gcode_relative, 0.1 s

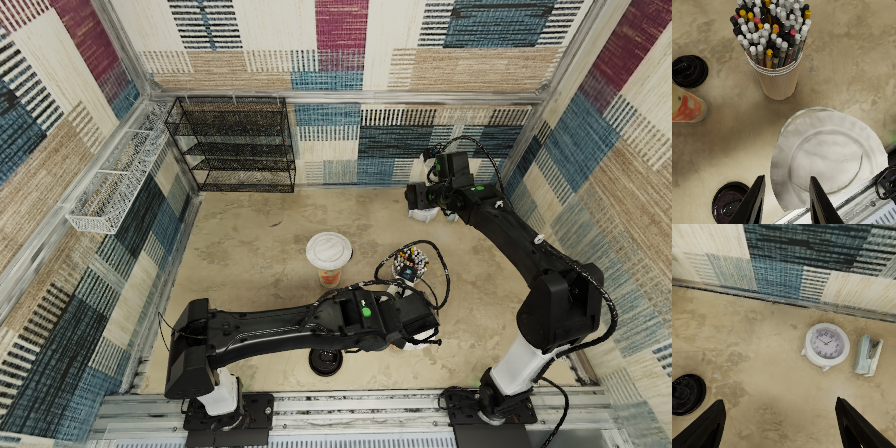R 483 -187 247, 74 14 -66, 19 -98 0, 82. L 152 -67 208, 49 -32 -81, -53 -85 1, 35. Camera -121 59 872, 62 -1 -78, -2 -100 0

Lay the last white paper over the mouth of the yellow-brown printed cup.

T1 G91 G1 X0.0 Y0.0 Z0.0 A0.0 B0.0 C0.0 S81.5
T2 G91 G1 X0.0 Y0.0 Z0.0 A0.1 B-0.2 C-0.1 S35.8
